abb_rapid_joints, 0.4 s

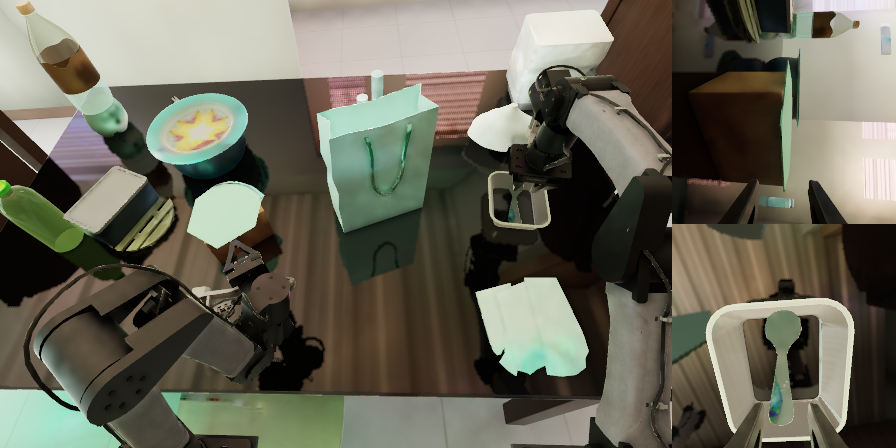R joints 0 137 127 -73 2 12, 495 -312 79, 13 -3 -99, -22 -98 0, 32. L joints -36 106 20 69 -67 -104, 341 261 100, 85 52 -10, 9 4 100, 37. Camera 1 3 704, 55 10 -83, 3 -99 -10
T_ROB_R: MoveAbsJ [0.2,136.5,127.4,-72.9,2.3,12.4], vmax, fine, tool0;
T_ROB_R: g_MoveTo 32.4;
T_ROB_L: MoveAbsJ [-35.9,105.7,20.4,69.5,-66.8,-104.5], vmax, fine, tool0;
T_ROB_L: g_MoveTo 36.5;

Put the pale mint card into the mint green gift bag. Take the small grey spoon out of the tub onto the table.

T_ROB_R: MoveAbsJ [0.2,138.6,125.0,-68.5,2.2,12.4], vmax, fine, tool0;
T_ROB_R: g_MoveTo 31.8;
T_ROB_L: MoveAbsJ [-31.6,107.8,22.6,72.0,-62.8,-101.9], vmax, fine, tool0;
T_ROB_L: g_MoveTo 27.8;
